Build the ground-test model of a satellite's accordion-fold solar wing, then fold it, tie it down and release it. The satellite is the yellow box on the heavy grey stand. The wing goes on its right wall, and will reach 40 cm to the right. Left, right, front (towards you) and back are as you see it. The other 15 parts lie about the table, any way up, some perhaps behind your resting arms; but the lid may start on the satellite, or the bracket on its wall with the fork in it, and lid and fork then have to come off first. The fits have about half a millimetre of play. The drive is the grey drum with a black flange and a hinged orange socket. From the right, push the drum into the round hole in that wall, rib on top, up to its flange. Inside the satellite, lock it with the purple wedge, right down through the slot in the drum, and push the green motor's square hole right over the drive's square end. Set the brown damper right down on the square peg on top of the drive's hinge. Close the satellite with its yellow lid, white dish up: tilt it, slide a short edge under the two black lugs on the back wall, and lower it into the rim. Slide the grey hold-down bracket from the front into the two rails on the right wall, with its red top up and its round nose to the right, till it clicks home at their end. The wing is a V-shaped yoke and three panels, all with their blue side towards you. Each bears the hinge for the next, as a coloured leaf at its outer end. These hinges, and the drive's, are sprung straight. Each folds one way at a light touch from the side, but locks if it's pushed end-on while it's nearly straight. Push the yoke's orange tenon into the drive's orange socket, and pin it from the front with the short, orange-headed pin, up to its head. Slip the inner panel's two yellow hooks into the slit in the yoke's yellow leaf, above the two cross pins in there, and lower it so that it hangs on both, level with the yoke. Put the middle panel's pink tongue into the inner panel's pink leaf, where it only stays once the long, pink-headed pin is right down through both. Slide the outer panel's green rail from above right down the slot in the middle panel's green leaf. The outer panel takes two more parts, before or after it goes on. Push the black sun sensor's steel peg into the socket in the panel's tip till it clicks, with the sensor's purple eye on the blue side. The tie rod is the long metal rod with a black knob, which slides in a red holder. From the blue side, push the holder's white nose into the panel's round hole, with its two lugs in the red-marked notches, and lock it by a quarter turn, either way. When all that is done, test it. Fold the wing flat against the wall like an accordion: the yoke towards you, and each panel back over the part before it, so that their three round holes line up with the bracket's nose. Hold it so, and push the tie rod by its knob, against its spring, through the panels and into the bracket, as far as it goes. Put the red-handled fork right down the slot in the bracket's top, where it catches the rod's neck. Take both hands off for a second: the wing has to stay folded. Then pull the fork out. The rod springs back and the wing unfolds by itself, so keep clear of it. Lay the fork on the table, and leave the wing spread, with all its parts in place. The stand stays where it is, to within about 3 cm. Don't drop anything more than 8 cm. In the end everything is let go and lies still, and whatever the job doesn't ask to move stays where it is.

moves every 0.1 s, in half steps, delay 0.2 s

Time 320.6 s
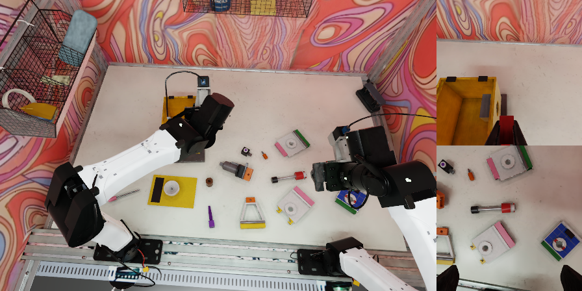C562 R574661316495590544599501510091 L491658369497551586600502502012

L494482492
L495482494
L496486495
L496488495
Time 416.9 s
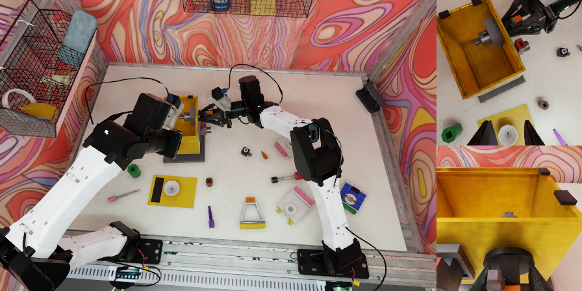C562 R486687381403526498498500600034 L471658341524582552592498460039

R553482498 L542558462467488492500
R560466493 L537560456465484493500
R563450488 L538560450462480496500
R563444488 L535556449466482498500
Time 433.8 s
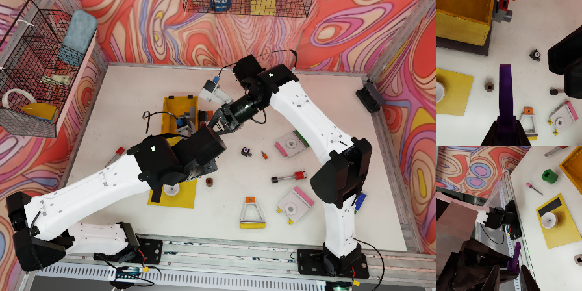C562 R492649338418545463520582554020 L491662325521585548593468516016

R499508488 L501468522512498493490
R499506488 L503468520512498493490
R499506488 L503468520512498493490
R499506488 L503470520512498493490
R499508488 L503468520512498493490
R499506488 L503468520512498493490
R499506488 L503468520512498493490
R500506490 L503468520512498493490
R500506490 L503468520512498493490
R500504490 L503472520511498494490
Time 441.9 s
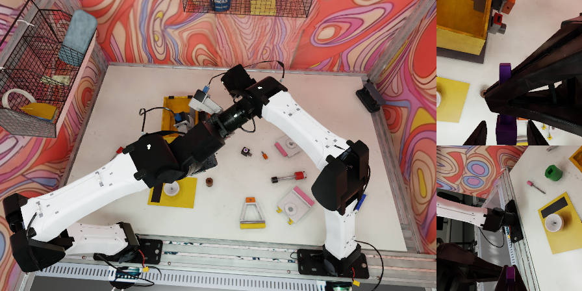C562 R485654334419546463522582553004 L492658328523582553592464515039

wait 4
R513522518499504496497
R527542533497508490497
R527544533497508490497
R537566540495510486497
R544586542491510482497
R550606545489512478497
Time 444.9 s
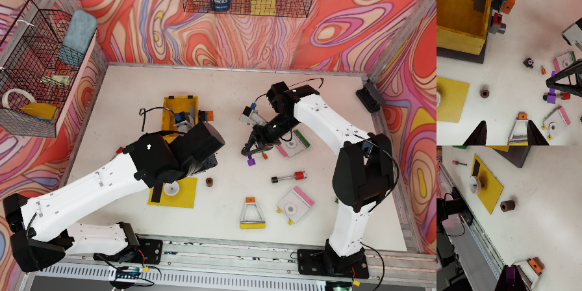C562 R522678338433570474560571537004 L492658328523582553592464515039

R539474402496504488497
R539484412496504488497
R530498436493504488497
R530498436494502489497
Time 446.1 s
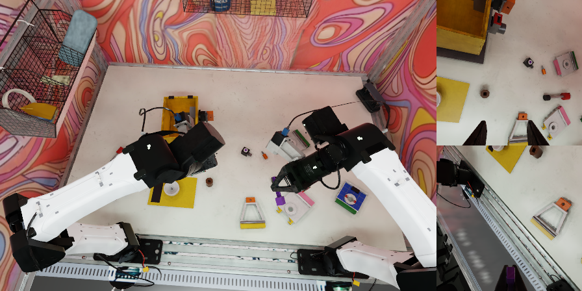C562 R536658302436575486564562545004 L492658328523582553592464515039

R537530436496504491497
R545538422497506490497
R536532441496506491497
R540540450502510489497
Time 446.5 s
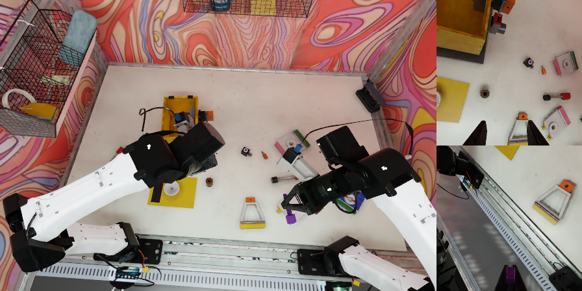C562 R541658291436576490564560547004 L492658328523582553592464515039

R549552459505514484497
R546556468503514483497
R539542513509520478497
R534528557517524475497
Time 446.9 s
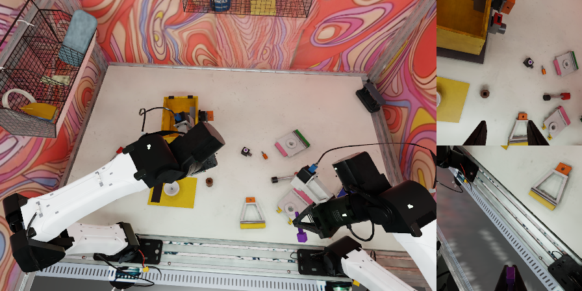C562 R547661282437578498567556548004 L492658328523582553592464515039

R526528565512524476497
R526520583518526477497
R529510593522528476497
R528506589522526479497
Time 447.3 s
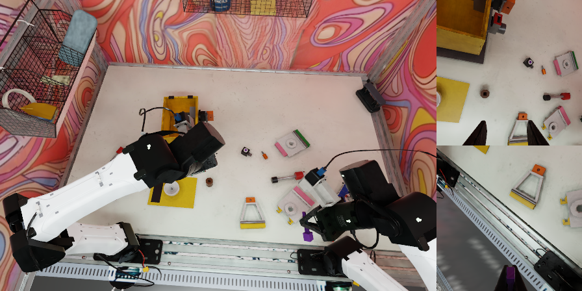C562 R551664285444582509576546546004 L492658328523582553592464515039

R534498597523528478497
R539494600528530477497
R538494592526528478497
R542490594528528477497
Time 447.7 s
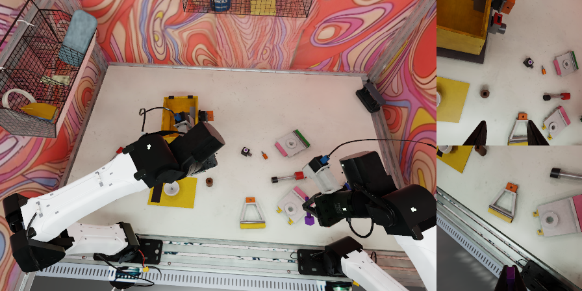C562 R556664295454586522585535540004 L492658328523582553592464515039

R547486597527530475497
R545484591526528478497
R546482590525530479497
R549484583525528479497
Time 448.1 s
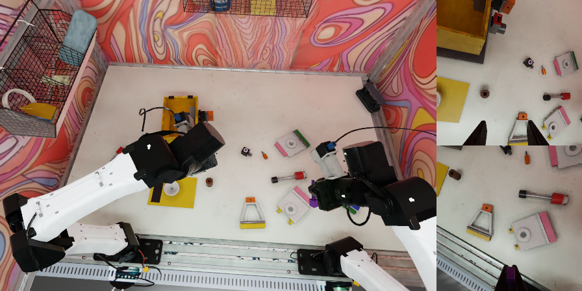C562 R561662306466587536592522533004 L492658328523582553592464515039

R548482579523528481497
R540484568520524483497
R536484558517520485497
R532484551516518488497
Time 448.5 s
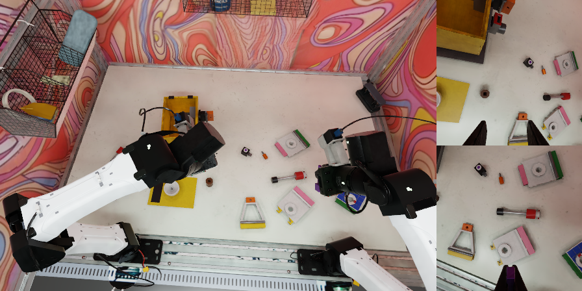C562 R566660315478586546596512524004 L492658328523582553592464515039

R532486546514518489497
R526488543513516491497
R524490539511514492497
R524488539512514493497
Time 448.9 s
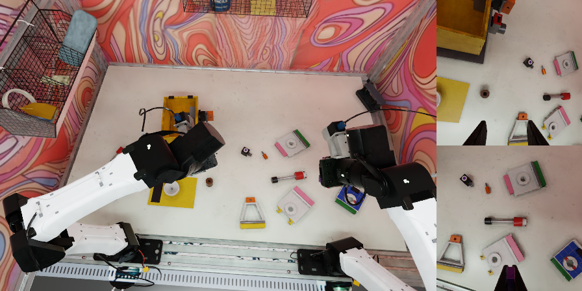C562 R570659320485585550598506518004 L492658328523582553592464515039

R524488537511514492497
R524490537511514492497
R519490533510512493497
R516492528509510496497
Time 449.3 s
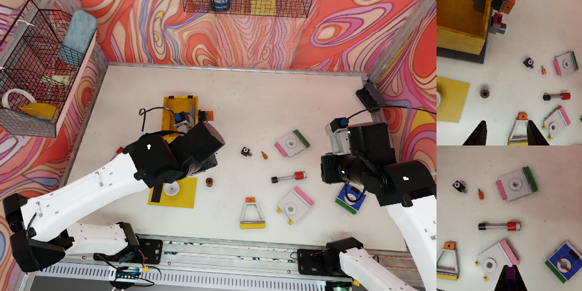C562 R572659323489584553599503515004 L492658328523582553592464515039

R513494525508508497497
R512494523508508497497
R511496522508508497497
R510496520506508495497
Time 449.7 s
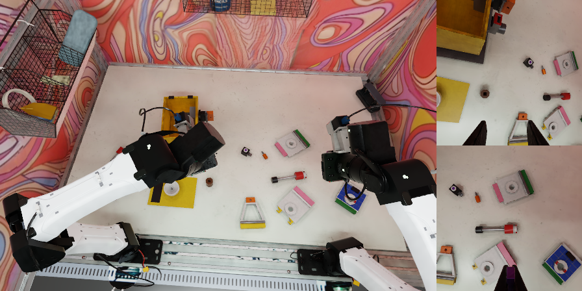C562 R573658324491583554599502513004 L492658328523582553592464515039

R510496520505506496497
R511496519505506496497
R510496520506506498497
R509496518506506498497
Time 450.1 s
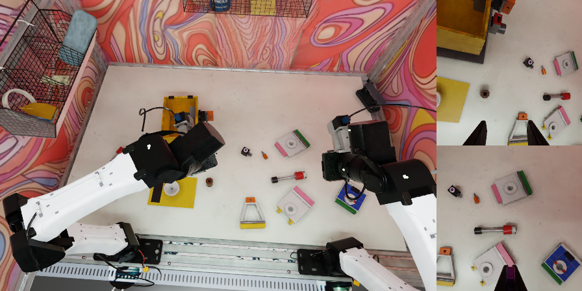C562 R573658324492583555599502512004 L492658328523582553592464515039

R509496518505506496497
R509496518505506496497
R509496518506506498497
R509498518505506496497
R509498518505506496497
R509498518505506496497
R509498518505506496497
R495494524503508508497 L502500499500502500511
R481490524499508518497 L505500496500502500511
R462484526493510530497 L502488489500502500506
R448480524490512540497 L496476481
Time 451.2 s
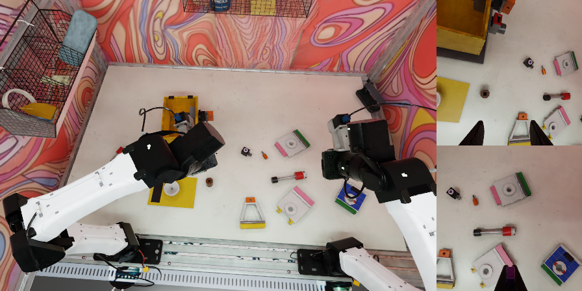C562 R573658326492583555599502510004 L492658328523582553592464515047

R440480519484514546497 L499464478500508497500
R437484516480514550497 L503460473499514496500
R434484511477514549497 L517470485501526494500
R433486507472514550497 L532482493501538492500
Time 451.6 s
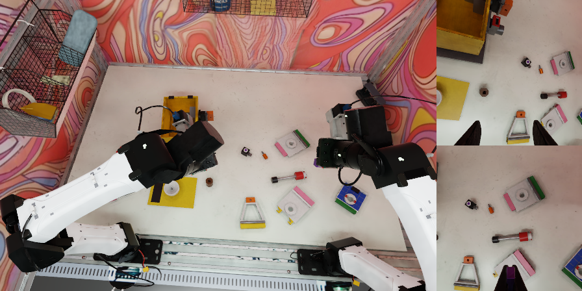C562 R567655330482583553598519503004 L491654327524581553592463515049

R434486504470514550497 L548490502502548489500
R435486503468514548497 L560490511505554484500
R437486502464514546497 L562486514511556482500
R436486500464514546497 L564484513517558483500
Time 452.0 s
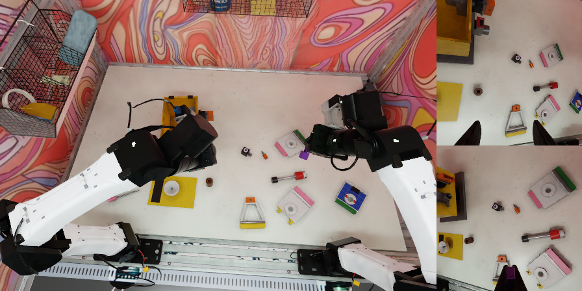C562 R558651334467582546591541492004 L494650327534579551591459501049

R437484499462514546497 L562478514523558481500
R439484498460512544497 L561472515527558480500
R439482498458512544497 L556466516532556479500
R439484498456512542497 L553462515535556479500
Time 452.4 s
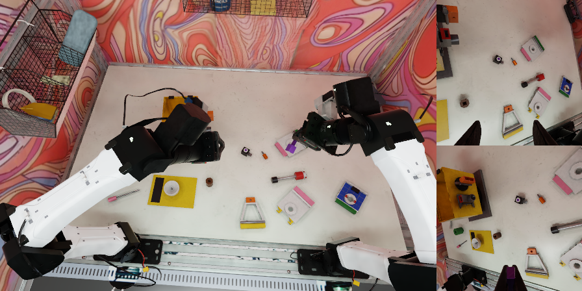C562 R550649336453580538579557478004 L500648330550573546586454479049

R439484495455512540497 L549458513537554480500
R441484494455512540497 L544456512540552480500
R442482496454510539497 L540452510543550481500
R445480496451510538497 L537450510546550481500
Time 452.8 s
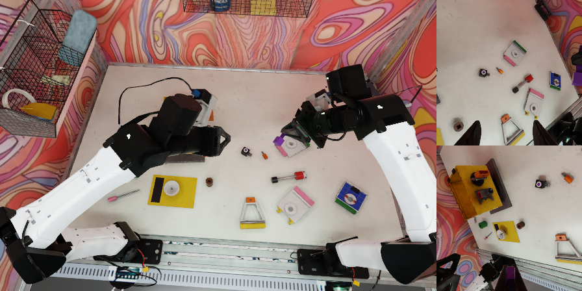C562 R542646339441575529565566462004 L504644334564563544577454455049

R446480498450508537497 L535450507549548482500
R448480496447508536497 L531450505550546483500
R448486494446508535497 L527450503550544483500
R448492494446508535497 L524450502553544484500
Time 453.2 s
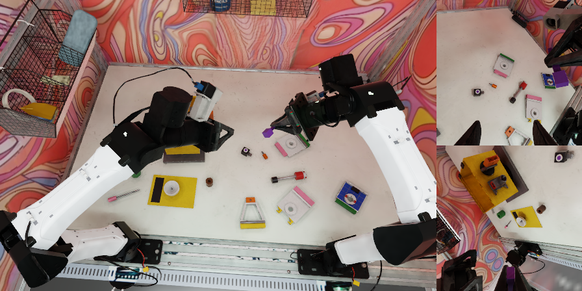C562 R535642341430569520550567445004 L506640337575552542564460435049

R451506494445506533497 L521462502555542484500
R453516500447506532497 L519474499555542484500
R452526506447504532497 L516488495557540486500
R452534506447504532497 L514494495559538486500
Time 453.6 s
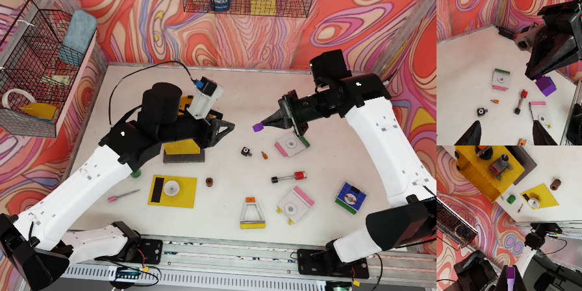C562 R528642342421561509537558428004 L507636340583540539552473419049

R457542502445502530497 L510498490561536485500
R460542500446502528497 L506498488564536485500
R466534498453500524497 L503494483564534485500
R471530494458500521497 L501490482562534487500
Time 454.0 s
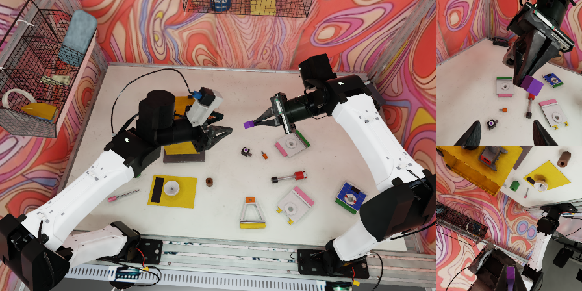C562 R523646344414551499527544414004 L507641341588530536540491409049

R475524493464498519497 L506488478558530487500
R480524493467498517497 L509488478552528486500
R484520492475496513497 L517486480539522489500
R489518488480496510497 L521484485528518491500
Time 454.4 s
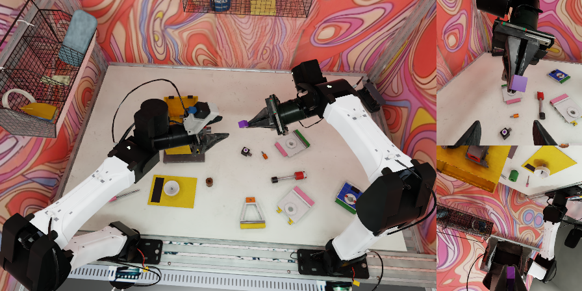C562 R519649344410543494522532408004 L506644341593520532531511405049

R492514489485496506497 L524484489520514493500
R493514488486496505497 L528494491514512495500
R493516488486496505497 L530498490509512496500
R493516488488496504497 L528498491509510496500
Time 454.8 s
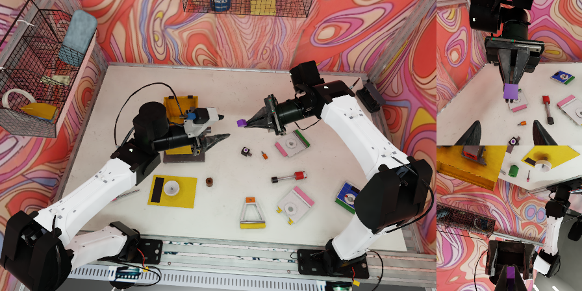C562 R518650345409540493520529406004 L507643341594514531528521406049

R495516486488496504497 L521494492508508497500
R495516486488496504497 L517492493508508497500
R495516486488496504497 L513492491506508495500
R495516486488496504497 L511492492506508495500
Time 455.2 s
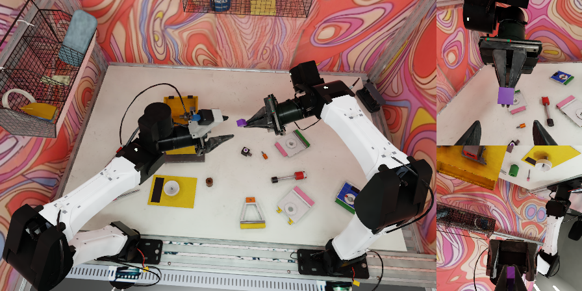C562 R518650345409540493520529406004 L509644340595514530526522406049

R495516486488496504497 L511492492506508495500
R495516486488496504497 L511492492506508495500
R495516486488496504497 L513494491505508496500
R495514486488494504497 L513494491505508496500
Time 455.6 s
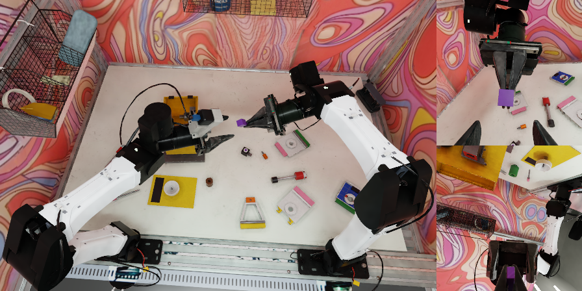C562 R518650345409540493520528406004 L509643341595513530526522406050

R495514486488494504497 L511496492505508496500
R495514486488494504497 L511496492505508496500
R495514486491496504497 L513496491505508496500
R495512486491496504497 L511496492505508496500
R495512486491496504497 L511496492505508496500
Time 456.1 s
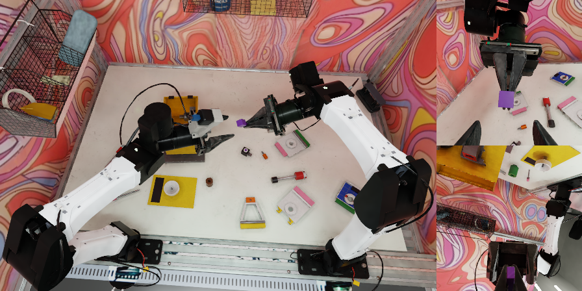C562 R518650345409540492520528406004 L509643341595513530526523406050

R497510485491494504497 L513496491505508496500
R497512485491494504497 L513496491505508496500
R497510485490494503497 L511496492505508496500
R497510485490494503497 L511496492503508498500
R497510485491496504497 L513496491503508498500
R495510486491496504497 L513496491503508498500
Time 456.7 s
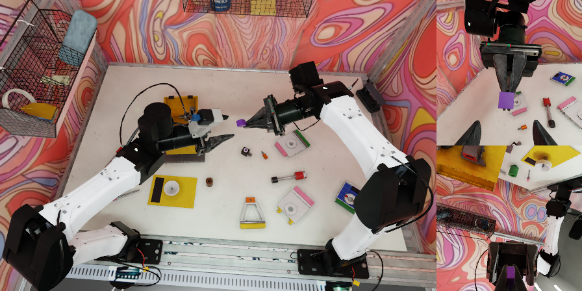C562 R518651345409540492520527406004 L509643341595513530527523406050

R495510486491496504497 L511496492503508498500
R495510486491496504497 L513496491503508498500
R497510485491496504497 L513496491503508498500
R497510485491494504497 L511498492503508498500
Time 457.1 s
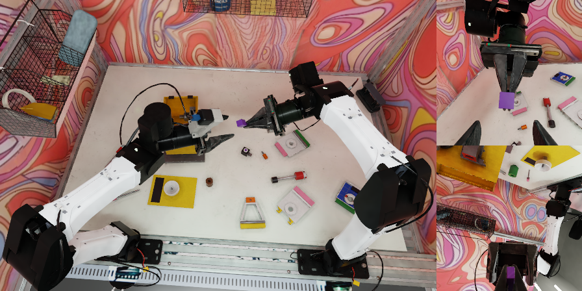C562 R518650345409540492520528406004 L509643341595513530527523406050

R497512485491494504497 L513498491503508498500
R497510485490494503497 L513496491503508498500
R497512485490496503497 L513498491503508498500
R497510485491496504497 L513496491503508498500
R495510486491496504497 L513496491503508498500
R495510486491496504497 L513496491503508498500
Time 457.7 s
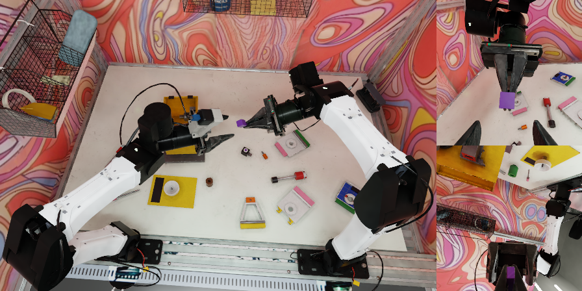C562 R518651345409540492520527406004 L509643341595513530527523406050

R497510485491494504497 L513496491503508498500
R497512485491494504497 L513496491503508498500
R497510485491496504497 L510496490505508496500
R497512485490496503497 L507492492505506496500
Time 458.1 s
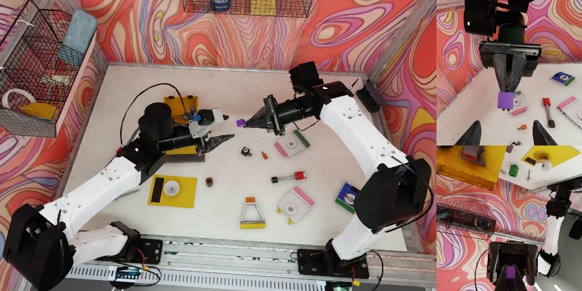C562 R518650345408539492520528406004 L510644340595513530526522406050

R497512485490496503497 L504492495505506496500
R497512485490494503497 L502496493
R497512485490496503497 L502498493
R497512485490496503497 L501498494
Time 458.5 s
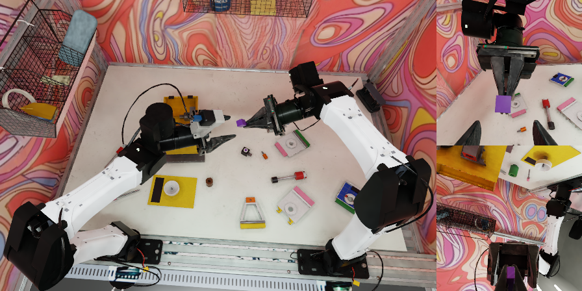C562 R518650345408539492520528406004 L510643340595512528525523406050

R497512485491496504497 L502498496
R497510485491496504497 L502500496
R497512485491496504497 L502500496
R497510485491494504497 L502500496
R497510485491494504497 L501498494
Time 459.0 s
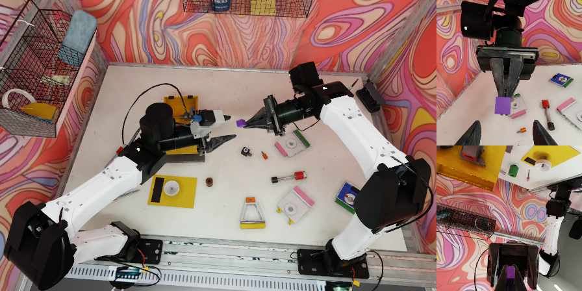C562 R518651345408539492520528406004 L510643340595512528525524406050

R497510485491496504497 L501500494
R497510485490496503497
R497510485490496503497
R497510485491496504497
R497510485491496504497
R497510485491496504497
R497510485490496503497
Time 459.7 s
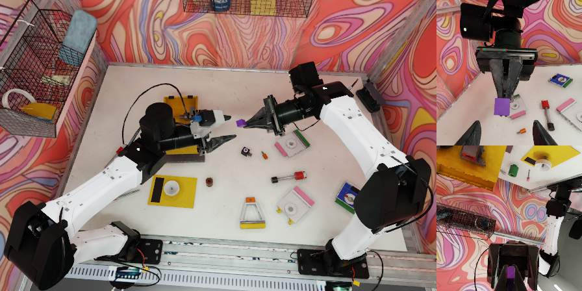C562 R518651345408539492520528406004 L511643340596511527524524406050

R497510485490496503497
R498508487492496503497
R498508487492496503497
R498508487491496502497
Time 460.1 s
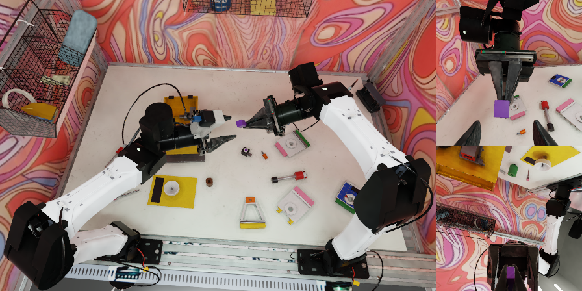C562 R518651345408539492520527406004 L511642339596511526523524406050

R498508487491496502497
R498508487491496502497
R497508490492496503497
R497508490492496503497
R497508490492496503497
R497508490494496502497
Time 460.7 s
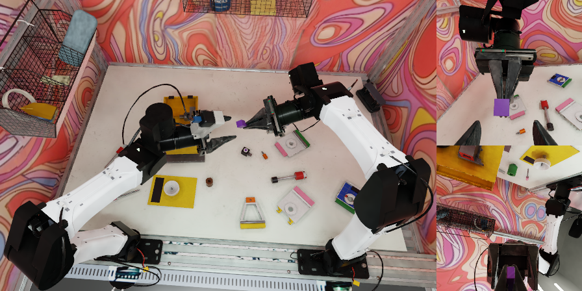C562 R518651345408539491520527406004 L511643339596511526523524406050

R497508490494496502497
R497510490494496502497
R497510490493496500497
R497510490494496502497
R497510490494496502497
R498508491494496502497
R497508490494496502497
R497508490494496502497
R498508491494496502497
R498510491494496502497
R497510490494496502497
R497508490494496502497
R498508491494496502497
R498510491494496502497
R497508490494496502497
R498508491494496502497
R498508491494496502497
R498510491494496502497 L506502505
R497510490494496502497 L514504509500498500500
R498508491494496502497 L524504512
R497508490494496502497 L527504513
R498508491494496502497 L522498513
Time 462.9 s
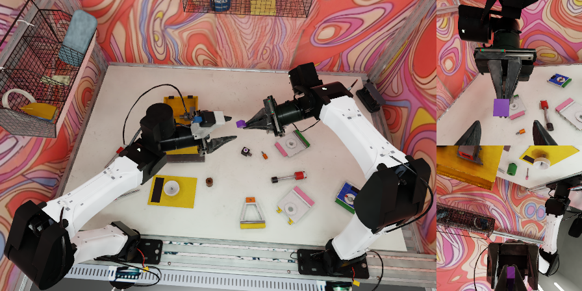C562 R518651344408539491520527406004 L511643339596511526523524406050

R498510491494496502497 L519488516
R498508491494496502497 L520482517504496495500
R498508491494496502497 L517480517504496495500
R498508491494496502497 L516478515504498495500
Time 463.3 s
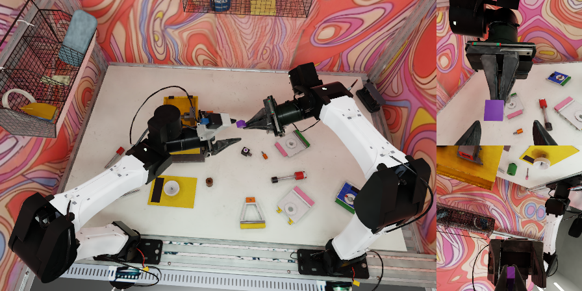C562 R518651344408539491520527406004 L514646340596513526522523405050

R498508491494496502497 L518476514504498495500
R498508491494496502497 L515478514504498495500
R497508492494498502497 L513480511
R498508494 L508480511
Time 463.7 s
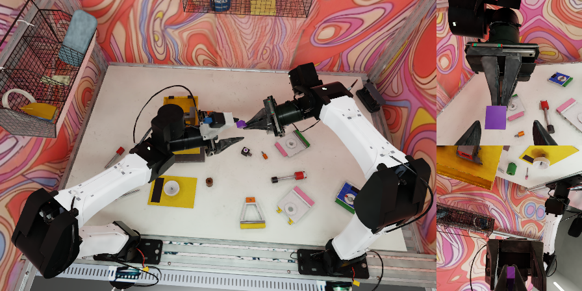C562 R518651344408538491521526406004 L516646340596513526523524405050

R499506496 L507480510
R499504498 L507482510
R499504498 L507482510
L507482510
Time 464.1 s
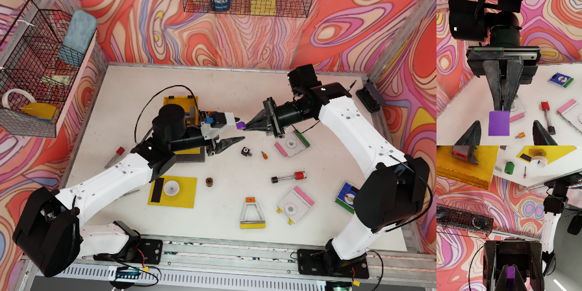C562 R518651343408538489521525406004 L517646341596512526523524406050

R499504498 L507482510
L507482510
L506484508
L505486506
R499504498 L505488506
L504490505
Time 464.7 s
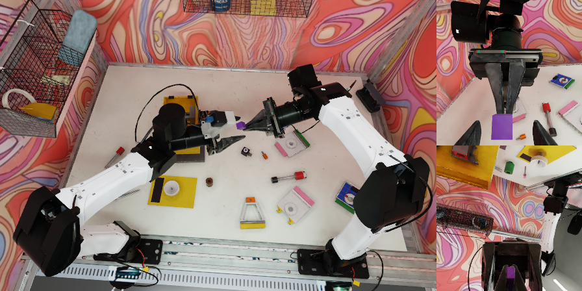C562 R518651343408538489521525406004 L517645341596511527523524406050

L502492503
L502494503
L502494503
L502494503
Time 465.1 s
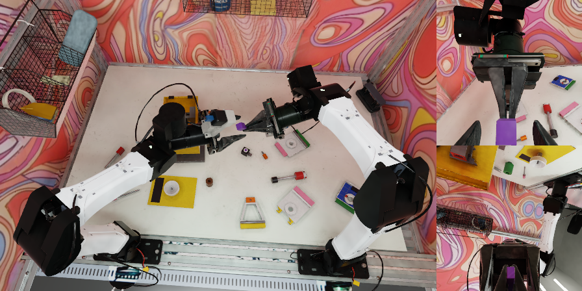C562 R518652343408538489521525405004 L517645341596511527524524406050

L502494503
L502494503
L502494503
L502494503
hold
